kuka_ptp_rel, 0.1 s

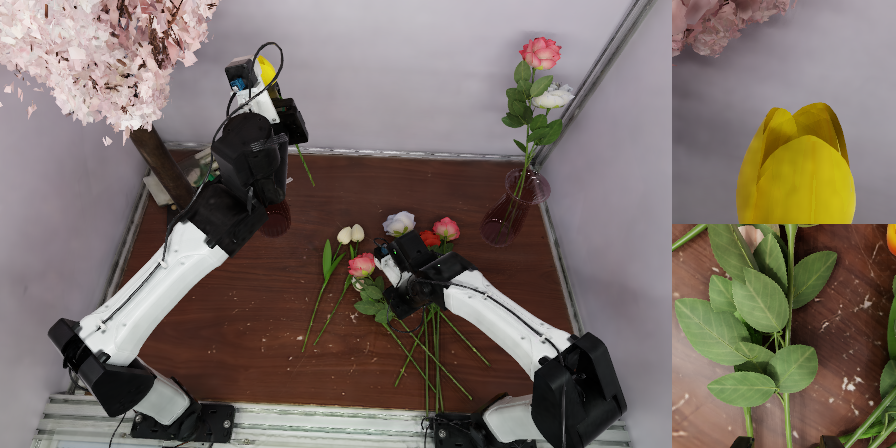R joints 34 85 59 -49 -1 -1, 252 -133 106, 20 14 -97, 57 -82 0, 28. L joints -38 90 101 -5 -41 -10, 424 118 521, 100 6 6, 4 -97 24, 3. Camera -91 4 959, 53 1 -85, 4 -100 1

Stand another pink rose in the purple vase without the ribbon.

R: PTP_REL {A1 0.10, A2 1.24, A3 -1.80, A4 3.13, A5 0.02, A6 0.09}
R: GRIP(28.7)
L: PTP_REL {A1 1.57, A2 0.92, A3 0.59, A4 0.32, A5 0.87, A6 2.41}
L: GRIP(0.0)
